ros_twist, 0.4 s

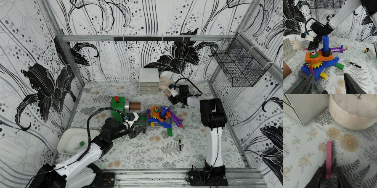R 561 -186 17, 62 36 -70, 55 -84 6, 29. L 235 55 210, 45 -88 -17, -89 -46 0, 50. Camera -125 60 884, 64 -1 -77, -1 -100 0

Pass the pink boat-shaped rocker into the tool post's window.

right_twist: {linear: {x: 0.004, y: 0.000, z: 0.002}, angular: {x: 0.00, y: -0.01, z: 0.01}}
right_gripper: {position: 0.000}
left_twist: {linear: {x: 0.000, y: 0.000, z: 0.000}, angular: {x: 0.00, y: 0.00, z: 0.00}}
left_gripper: {position: 0.050}
